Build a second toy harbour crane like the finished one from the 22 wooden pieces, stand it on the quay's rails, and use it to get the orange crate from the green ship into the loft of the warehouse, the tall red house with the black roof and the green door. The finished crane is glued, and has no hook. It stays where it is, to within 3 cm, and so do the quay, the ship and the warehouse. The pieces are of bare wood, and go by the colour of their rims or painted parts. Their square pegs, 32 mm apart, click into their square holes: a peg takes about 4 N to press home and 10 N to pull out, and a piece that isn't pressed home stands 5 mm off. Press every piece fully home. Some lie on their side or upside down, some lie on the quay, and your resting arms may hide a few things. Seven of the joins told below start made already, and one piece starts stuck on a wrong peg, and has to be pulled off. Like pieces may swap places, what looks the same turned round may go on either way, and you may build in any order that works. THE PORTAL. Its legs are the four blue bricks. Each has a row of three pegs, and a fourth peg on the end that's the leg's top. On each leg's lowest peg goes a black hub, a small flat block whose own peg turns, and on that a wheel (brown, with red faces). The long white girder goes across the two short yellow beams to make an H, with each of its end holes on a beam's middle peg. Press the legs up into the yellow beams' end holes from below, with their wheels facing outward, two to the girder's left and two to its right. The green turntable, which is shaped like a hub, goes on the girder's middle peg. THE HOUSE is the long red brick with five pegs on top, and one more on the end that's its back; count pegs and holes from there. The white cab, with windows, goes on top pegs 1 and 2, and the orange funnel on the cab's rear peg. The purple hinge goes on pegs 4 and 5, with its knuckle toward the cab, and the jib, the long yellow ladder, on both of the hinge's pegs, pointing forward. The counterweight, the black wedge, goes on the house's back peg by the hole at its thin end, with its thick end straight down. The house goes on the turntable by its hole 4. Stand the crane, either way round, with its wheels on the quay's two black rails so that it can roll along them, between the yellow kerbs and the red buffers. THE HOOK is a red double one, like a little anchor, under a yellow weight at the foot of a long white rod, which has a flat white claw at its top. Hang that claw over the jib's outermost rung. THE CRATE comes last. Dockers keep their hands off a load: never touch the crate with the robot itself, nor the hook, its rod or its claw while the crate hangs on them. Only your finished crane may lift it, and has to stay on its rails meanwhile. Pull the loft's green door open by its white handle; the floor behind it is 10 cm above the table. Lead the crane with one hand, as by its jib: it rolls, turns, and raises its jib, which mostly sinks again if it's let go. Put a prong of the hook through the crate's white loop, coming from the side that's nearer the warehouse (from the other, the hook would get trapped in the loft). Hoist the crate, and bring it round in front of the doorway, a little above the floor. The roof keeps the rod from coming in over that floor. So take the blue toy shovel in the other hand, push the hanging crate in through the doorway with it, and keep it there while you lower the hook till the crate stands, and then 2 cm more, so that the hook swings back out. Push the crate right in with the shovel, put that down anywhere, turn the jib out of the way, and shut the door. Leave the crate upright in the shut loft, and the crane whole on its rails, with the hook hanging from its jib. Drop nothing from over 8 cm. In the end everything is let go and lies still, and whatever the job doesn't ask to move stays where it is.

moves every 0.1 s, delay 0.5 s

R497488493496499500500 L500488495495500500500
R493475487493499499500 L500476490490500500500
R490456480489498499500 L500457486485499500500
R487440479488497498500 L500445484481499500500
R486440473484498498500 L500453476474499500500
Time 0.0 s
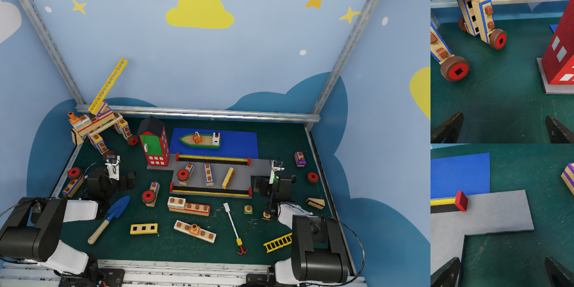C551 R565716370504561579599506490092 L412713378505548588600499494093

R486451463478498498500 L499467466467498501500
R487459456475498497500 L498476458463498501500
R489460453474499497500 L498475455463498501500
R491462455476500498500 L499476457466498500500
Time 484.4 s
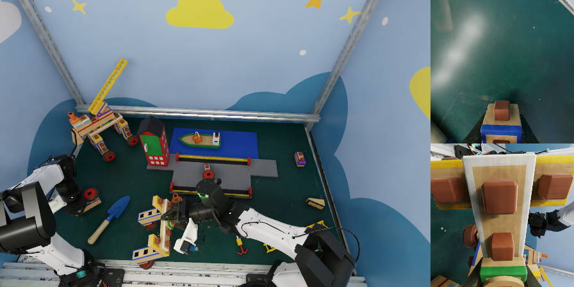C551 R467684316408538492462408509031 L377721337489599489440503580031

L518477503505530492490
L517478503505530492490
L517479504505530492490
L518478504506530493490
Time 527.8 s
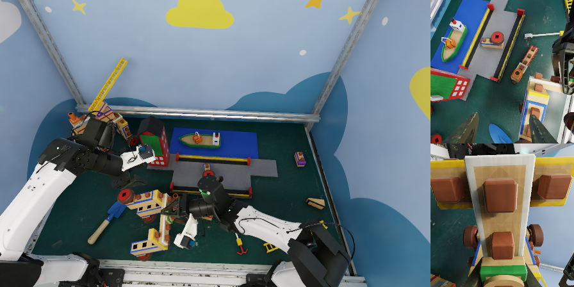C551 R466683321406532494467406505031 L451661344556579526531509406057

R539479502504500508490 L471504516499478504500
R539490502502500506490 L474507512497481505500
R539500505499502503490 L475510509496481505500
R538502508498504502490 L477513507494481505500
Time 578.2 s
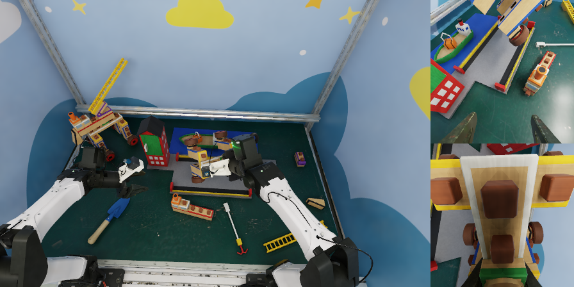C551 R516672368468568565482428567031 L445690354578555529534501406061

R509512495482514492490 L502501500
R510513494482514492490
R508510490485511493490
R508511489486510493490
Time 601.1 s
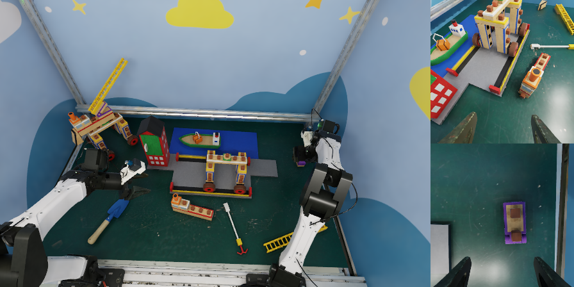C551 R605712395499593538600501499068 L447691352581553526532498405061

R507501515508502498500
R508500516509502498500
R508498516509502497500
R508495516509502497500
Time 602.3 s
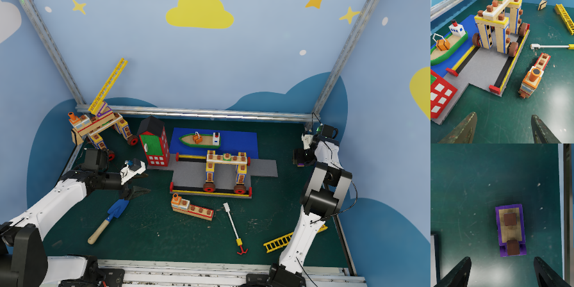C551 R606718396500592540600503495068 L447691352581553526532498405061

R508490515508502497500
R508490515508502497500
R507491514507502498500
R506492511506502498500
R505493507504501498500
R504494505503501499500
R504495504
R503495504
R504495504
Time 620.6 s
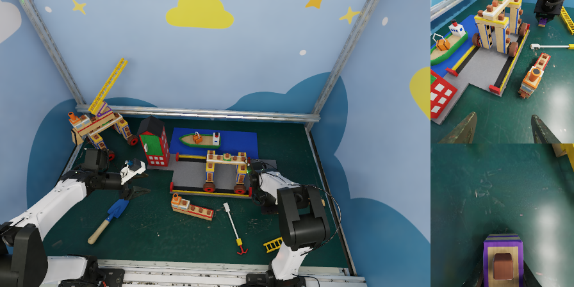C551 R568727342547588498498499400032 L447691352581553526532498405061

R495498501500500508500
R492494501500500513500
R491490501500500519500
R489485501500500524500
R489480502500499526500
R488475504501498527500
R489473504502497527500
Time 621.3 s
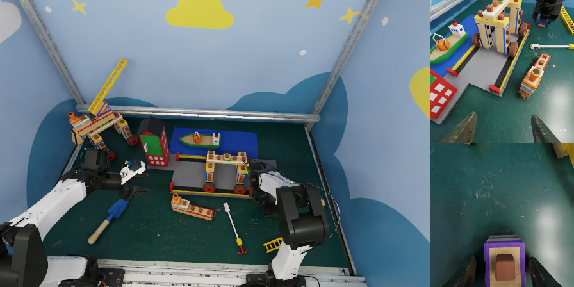C551 R569727342548588498498499400057 L447691352581553526532498405061

R489474502502496527500
R490475502502496526500
R491475503502496524500
R490479503502479518505
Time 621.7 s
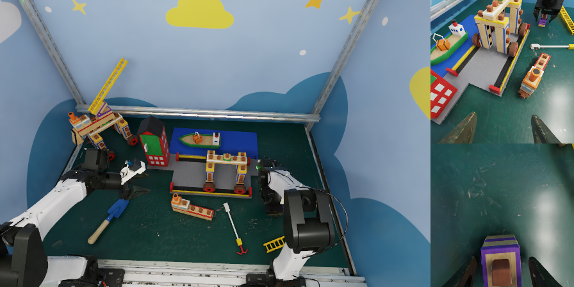C551 R569725342531595496493498400057 L447691352581553526532498405061

R489483503503462513505
R489486502503442509500
R491486504504430508500
R493486505505421507500
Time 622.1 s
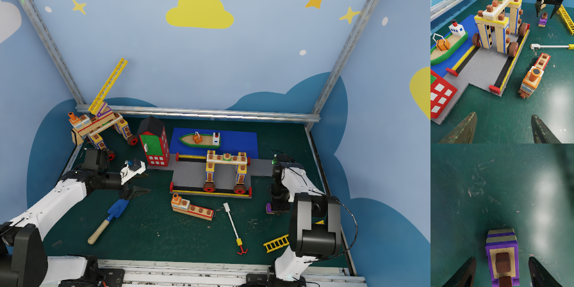C551 R569721342510599496492497400057 L447691352581553526532498405061

R494486506506417506500
R495487506506415506500
R495487507507414506500
R495487507507413506500
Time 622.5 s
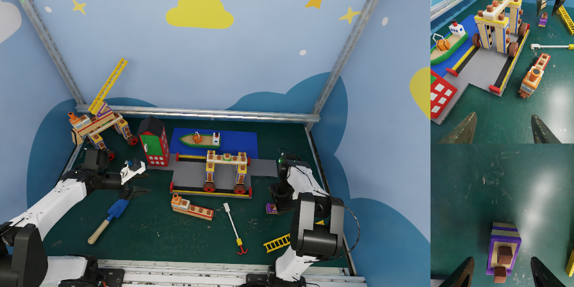C551 R569719342501600495525495403062 L447691352581553526532498405061

R495487507507413506500
R495487506507413506500
R496487506506413505500
R496487506506413505500
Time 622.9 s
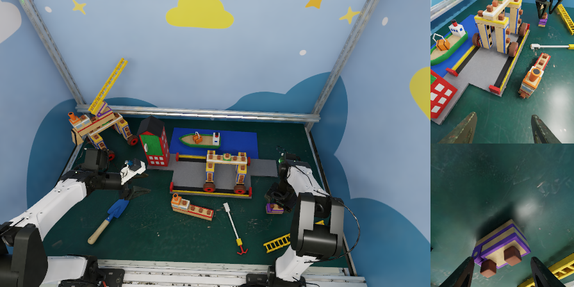C551 R569719341500600495585498447062 L447691352581553526532498405061

R496487506507413505500
R496487507507413506500
R496487507507412506500
R496487507507436505500
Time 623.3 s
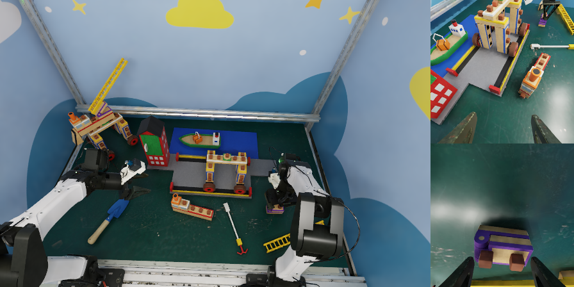C551 R570719341499600495597502526062 L447691352581553526532498405061

R496487507506459505500
R496487507506479504500
R495487506506488504500
R495487506505493504500
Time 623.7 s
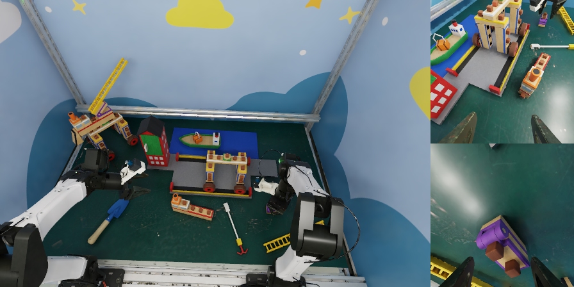C551 R570719342499600494548506588062 L447691352581553526532498405061

R496487506505496504500
R496487506505497504500
R495487506505497504500
R496487506505498504500
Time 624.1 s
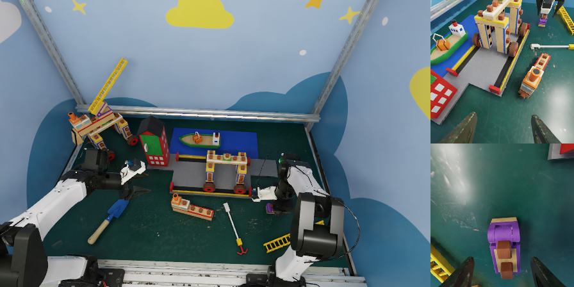C551 R570719343499600494509506599062 L447691352581553526532498405061

R496487506505498504500
R495487506505498504500
R495487506505498504500
R496487506505498504500
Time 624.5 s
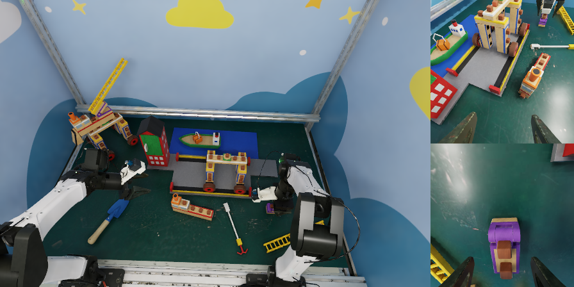C551 R570719343499600494506506600062 L447691352581553526532498405061

R496498506506497504500
R497518504506496503500
R498529501506496503500
R497523499504496503500
R498509505505497503500
R497499508505497503500
R497497505504498504500
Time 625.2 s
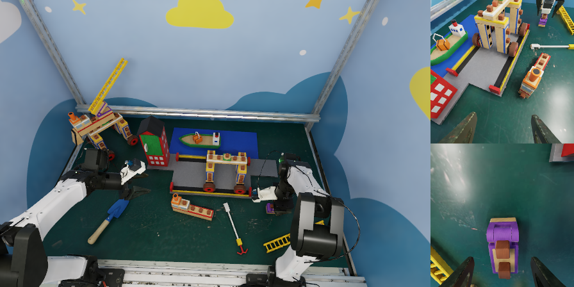C551 R570720343499600496505504600062 L447691352581553526532498405061

R496497501502498504500
R496497500502498504500
R496497499501498504500
R496497499501498504500
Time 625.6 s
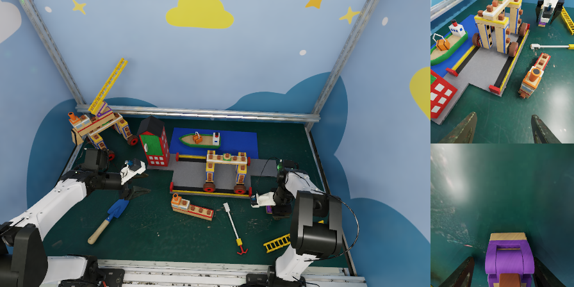C551 R570727342499600498504502600062 L447691352581553526532498405061

R495497498501498504500
R495497499501498504500
R495497498501498504500
R495497498501498504500
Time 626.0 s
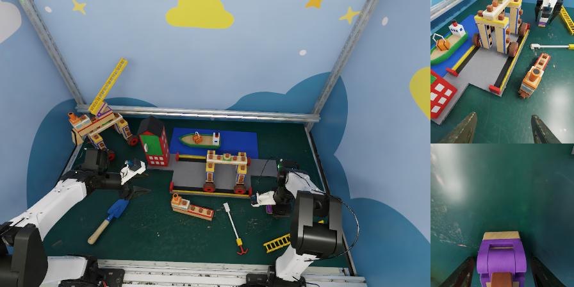C551 R571727343499600499503501600062 L447691352581553526532498405061

R495497499501498504500
R495497499501498504500
R495497499501498504460
R495497499501498504460
R495497499501498504460
R495497499501498504469
R495497500501499504470
R496497500501499503470
R496498500501499503490
R496497500502499503490
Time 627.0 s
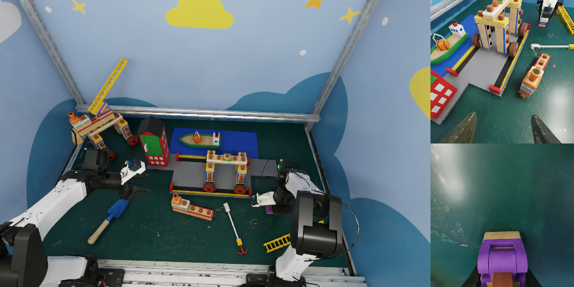C551 R571727343499600499503501600031 L447691352581553526532498405061

R495497500
R495498501
R496498501
R496497501
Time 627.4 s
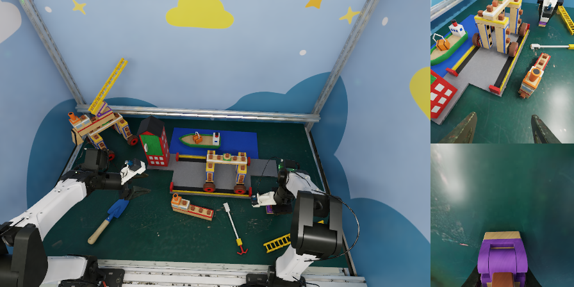C551 R571727343498600499502501600031 L447691352581553526532498405061

R495497500
R495498500
R496498500
R496497501
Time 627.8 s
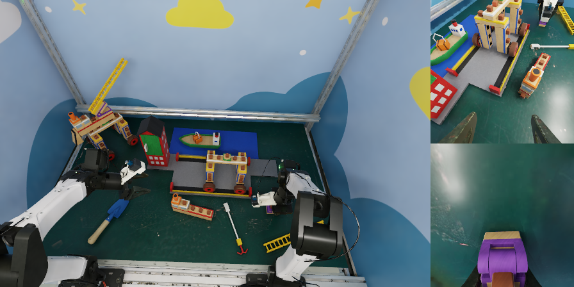C551 R571727343498600499502501600031 L447691352581553526532498405061

R495497500
R495498500
R496498501
R496497500501500502522
R496497500501500502522
R496498500501500502519
R496498500
R497498500
R497497501
R498497500501500505500
R499498500500500509500
R500498500500499513500
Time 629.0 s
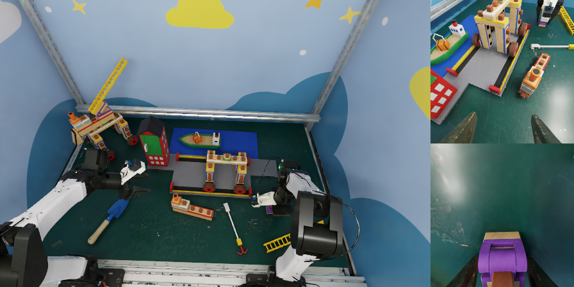C551 R570727343497600500502500600052 L447691352581553526532498405061

R500498500500499515500
R498498500499498516500
R497497502500497516500
R496497503500497511500
R495497502500497507500
R495497503500498504500
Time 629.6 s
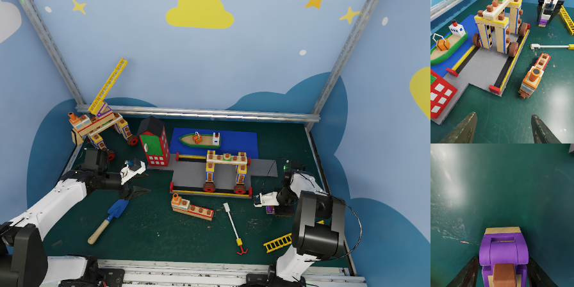C551 R572727342490600500503500600052 L447691352581553526532498405061

R496497502500499503500
R496497502499500503500
R497497502
R497497502
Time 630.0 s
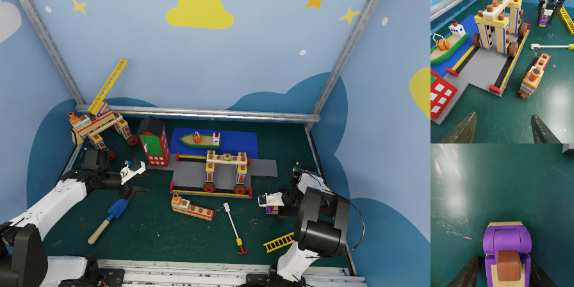C551 R572727342478598501502500600052 L447691352581553526532498405061

R497497502
R497497502
R497497502
R498497502
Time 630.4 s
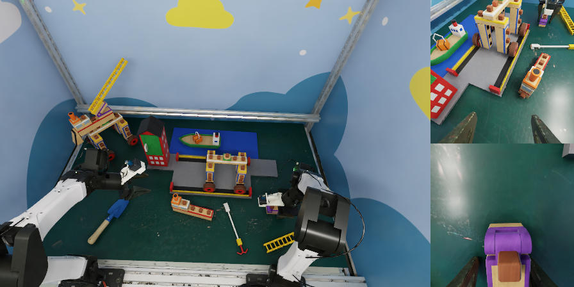C551 R572727342478597501501500600052 L447691352581553526532498405061

R498498502
hold
hold
hold
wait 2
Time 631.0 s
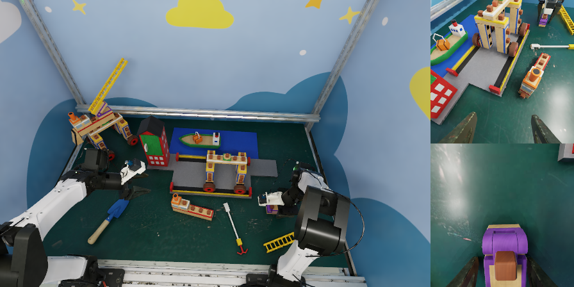C551 R571727343476597500501500600052 L447691352581553526532498405061

R500500500500500500460
R500500500500500500460
R500500500500500500468
R500500499500500500470
R500500500500500500470
R500500500500500500470
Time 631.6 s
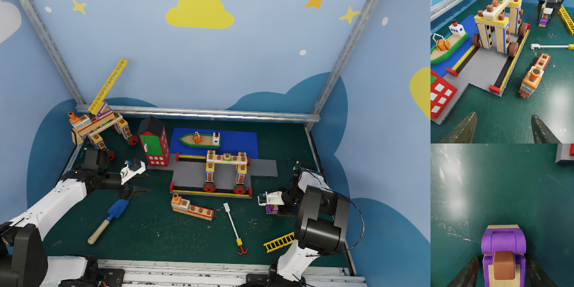C551 R571727343475597500501500600052 L447691352581553526532498405061

hold
hold
hold
hold
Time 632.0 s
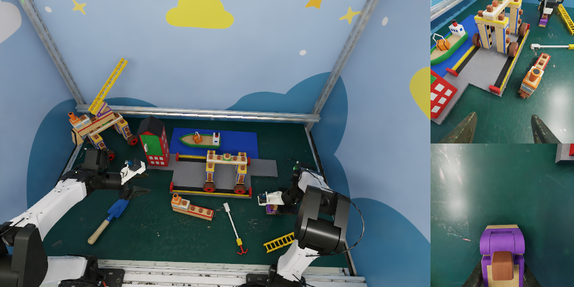C551 R571727343475597500501500600031 L447691352581553526532498405061

R500487500 L503502489500500502500
R500474500 L507504478501501503500
R488466499 L510507470501502504500
R476463496500501501490 L510507470502501505500
R467464492499502502490 L509508475501500505500
R461470491498504502490 L509511478501500505500
R459477491498506502490 L509511481501500505500
R457480491498506503490 L510512482502500505500
R469485494499506502490 L506509489502499504500
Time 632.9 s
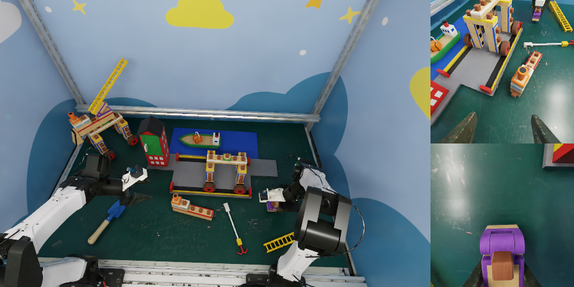C551 R571723344475597500501501600031 L449692346581554524529500404061

R469485494500507503490 L508509491503499504500
R466484495501506503490 L510510493503499504500
R459482495502506503490 L514512489503500504500
R467484496502505503490 L509509494503498503500
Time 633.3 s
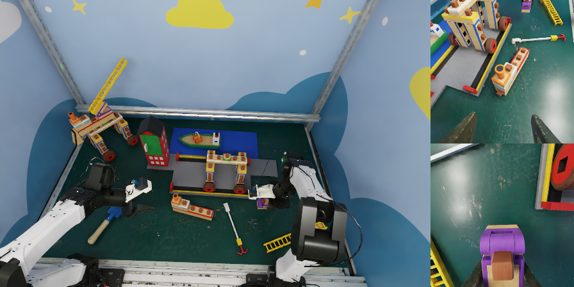C551 R558713342474596498499502600031 L454694336579557521524503403061

R468485497501507504490 L509508499504497503500
R466484498501509505490 L511508502504497502500
R458482498501509506490 L515510501504497502500
R465483499502507506490 L511509503504496502500
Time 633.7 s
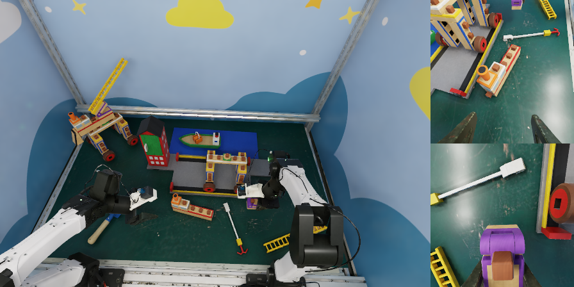C551 R549711341472596496501504600031 L457696331578559520521505402061

R465483501501510508490 L505505506503496501500
R462484501498512509490 L501502509503495501500
R455484500497514511490 L499501508502496500500
R464486502499511510490 L499502507502497500500
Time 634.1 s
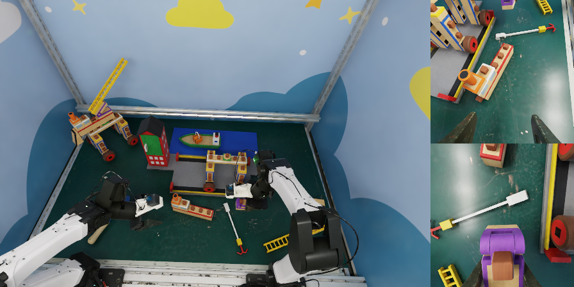C551 R538708339470595495503506600031 L461700327577561518518507402061

R464492504496512510490 L500502505502497500500
R461496505494512510490 L499502505
R457498505493512511490 L499502505
R465498505495510509490 L499501504
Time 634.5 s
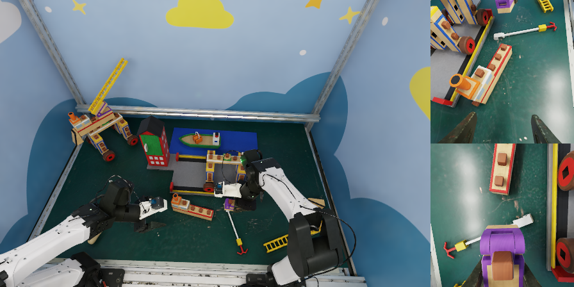C551 R525705336465593493509511599031 L464701326576562520518509402061

R473501508498508508490 L499502504
R477504510500506507490 L499502504
R478507510500504506490 L499502504
R480508508500502505490 L500501504
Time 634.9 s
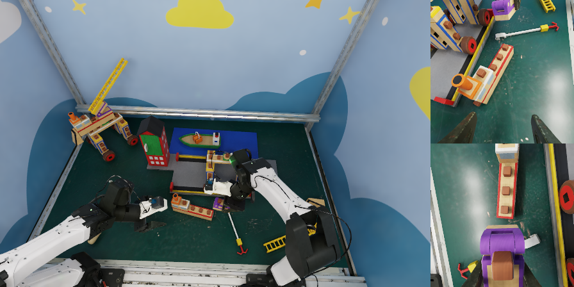C551 R515704335458590490517518597031 L464701327576562521519509402061

R484505507501502505490 L499501504
R486504507502501504490 L499501504
R488504506503501504490 L500501504
R488506505503501504490 L500501504
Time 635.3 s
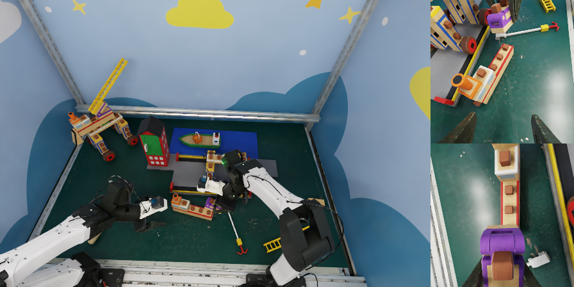C551 R508706335454588488522524594031 L464701327576562521519509402061

R489507505503501504490 L499501504
R490509504502501503490 L500501504
R492509502 L500501504
R493507501 L500501504
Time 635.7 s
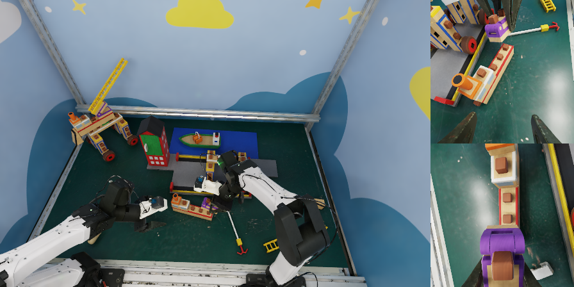C551 R506709336453587487523526594031 L464701327576562521519509402061

R494505501 L500501504
R495504501 L500501504
R495504501 L499502503
R496504500 L499501502
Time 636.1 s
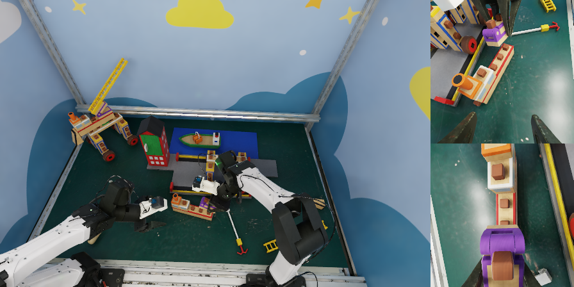C551 R504710338452587489523525594031 L464701327576562521519509402061

R496503500
R496503500
R496503500
R496503500
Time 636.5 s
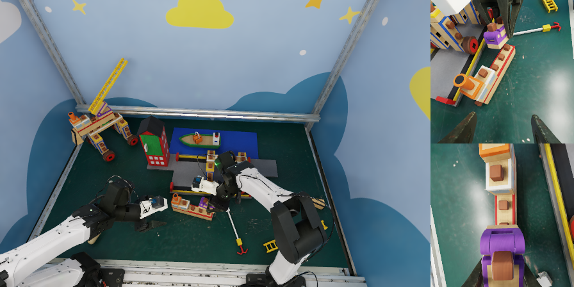C551 R503711338452587489523525594031 L464702327575562522520510403061

R496504500
R496503500
R497501500
R497500501
R498500500
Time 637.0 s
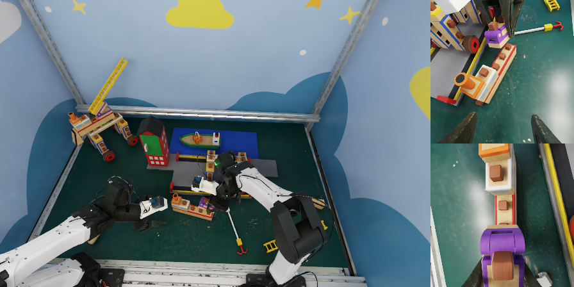C551 R503711338452587489523525594031 L464702328575562523521510403061

R498500500
R498500500
R498500500
R498500500
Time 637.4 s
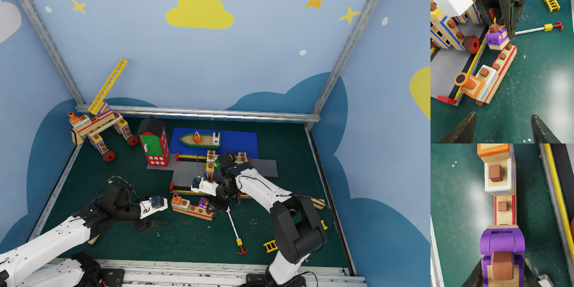C551 R503712338451587490523524594031 L464702328575562523521511403061

hold
hold
hold
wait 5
R499502499499499500490
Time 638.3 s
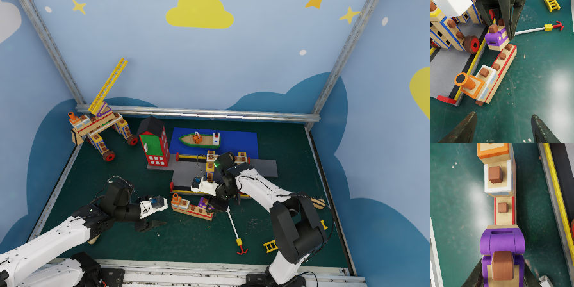C551 R502712338451586490523524594031 L464702328575562523521511403061

R497504499
R495507498498498499490
R495509498497498498490
R497507499
R498502502
R500497503
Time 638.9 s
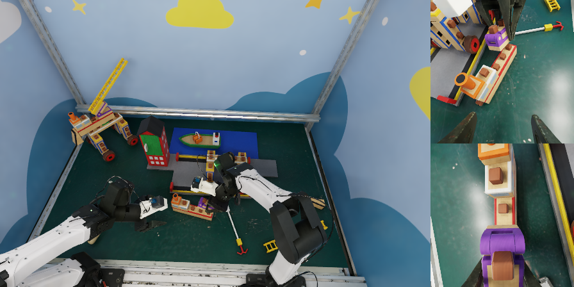C551 R502712338450586490523524594031 L464702328575562523521511403061

R502496503501501500490
R502496503
R501496503
R501496503
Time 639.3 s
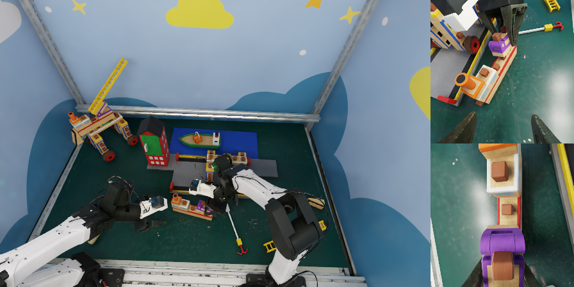C551 R501715336452586486521527594031 L464702328575562523521511403061

R501496503
R501496503
R501496503
R501496503
R501496503
R500496502
R500496502
R500496502
R500496502
R500496502
R501495506502501501490
R502494509502502501490
R503493511503502501490
R502493509502502501490
R502495506
R501496504
R500498500
R500500498501499500490
R499501495500498500490
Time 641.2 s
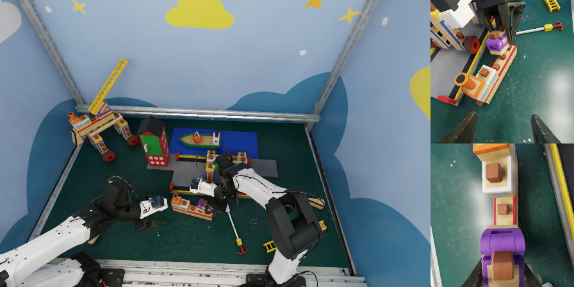C551 R502714338451586487523527594031 L464702328575562523521511403061

R499501496
R500501497
R500501497
R500501497
R500501497
R500501497
R500501497
R501501497
R501501498
R501501498
R501501498
R501501498
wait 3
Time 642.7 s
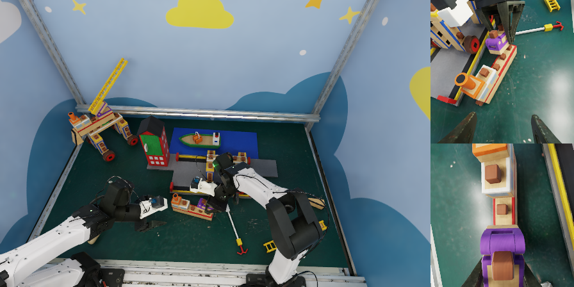C551 R502714338451586487523527594031 L464702328575562523521511403061

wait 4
R500503500499500499490
R500506500
R500508500498500499490
R500510499497501498490
R501512500496501498490
R501512500496501498490
R501512500496501498490
R501511500496501498490
R500510500497501498490
R500507500
R500506501
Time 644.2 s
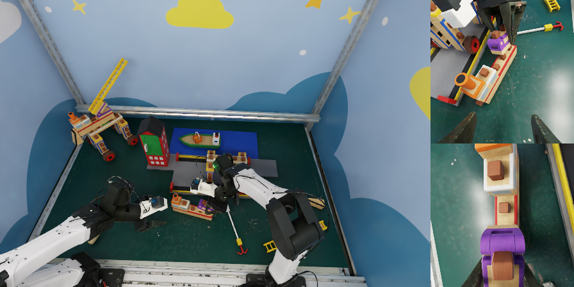C551 R502714337452586487522527594031 L464702328575562523521511403061

R500506501
R500506501
R500506500
R500506501
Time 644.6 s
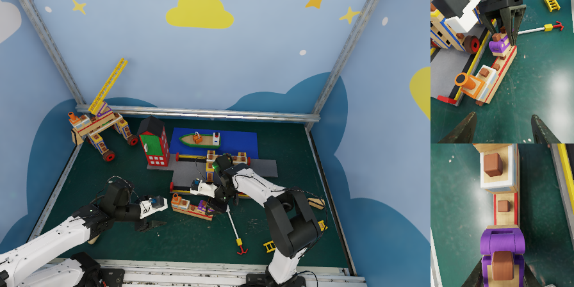C551 R502716337452587485523529593031 L464702328575562523521511403061

R500506501
R500505500
R500505500
R500505500
R500506500
R497502500503500502490
R495499500508499505490
R496499499507499505490
R497499499505500503490
R497499500
R497499499
R497499499
R497499499
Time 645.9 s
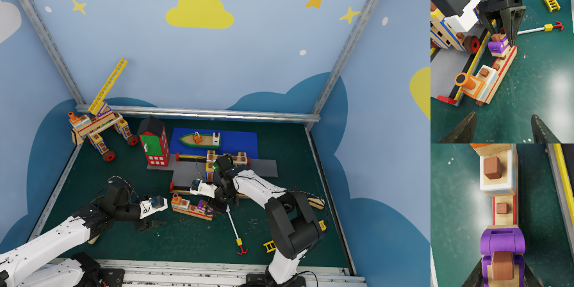C551 R502716337450586488522525594031 L464702328575562523521511403061

R497499499
R497499499
R497499499
R498500500
R499498502
R500498502
R500498502
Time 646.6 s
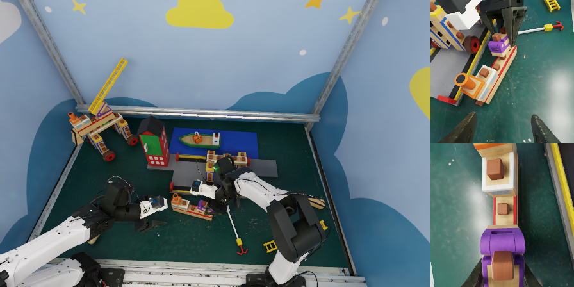C551 R501716337449586490522524595031 L464702328575562523521511403061

R500498502
R500498502
R499502499500501500490
R498507496499501499490
